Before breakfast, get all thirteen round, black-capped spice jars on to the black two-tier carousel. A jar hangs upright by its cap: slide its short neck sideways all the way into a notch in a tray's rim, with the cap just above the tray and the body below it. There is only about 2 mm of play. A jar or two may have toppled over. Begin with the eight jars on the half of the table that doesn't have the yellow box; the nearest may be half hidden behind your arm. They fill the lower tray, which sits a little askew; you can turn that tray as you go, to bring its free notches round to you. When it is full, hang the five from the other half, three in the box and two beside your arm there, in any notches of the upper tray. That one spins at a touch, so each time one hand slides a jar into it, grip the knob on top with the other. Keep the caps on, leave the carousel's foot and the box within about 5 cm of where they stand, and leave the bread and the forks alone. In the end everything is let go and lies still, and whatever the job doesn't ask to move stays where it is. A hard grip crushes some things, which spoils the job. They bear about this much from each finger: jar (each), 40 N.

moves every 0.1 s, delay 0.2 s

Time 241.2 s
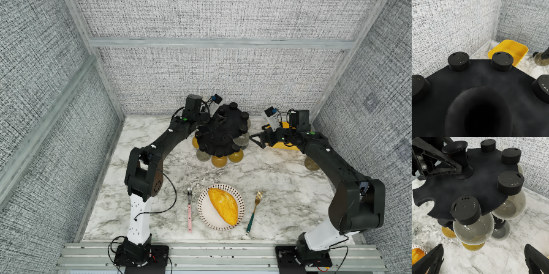C550 R557663392440557557576517563093 L517659416577539550555498417037

R553532487480529491500
R553532486479529491500
R553532485479530491500
R554530485480530490500
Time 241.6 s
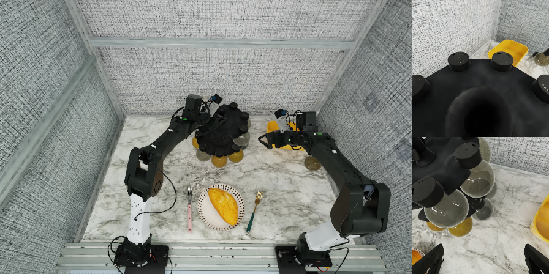C550 R567667392454566559587521544093 L517659416577539550555498417037

R553528486480530490500
R554527487481530489500
R554526488481530489500
R555528488481530489500
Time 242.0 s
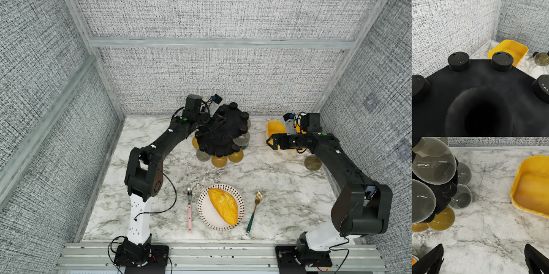C550 R579673390471577557596522519093 L517659416577539550555498417037

R555530486480530489500
R556530485480530488500
R557529484481529488500
R558528482481529487500
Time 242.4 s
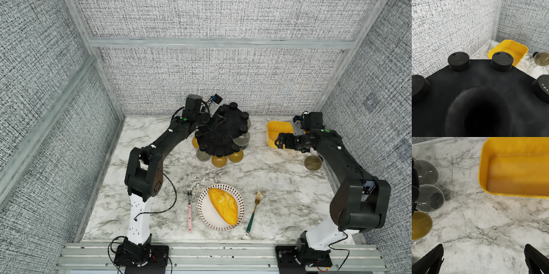C550 R592680389491586549598517489093 L517659416577539550555498417037

R560527480481529487500
R560526480482528486500
R560526479482527486500
R549521479484521488500
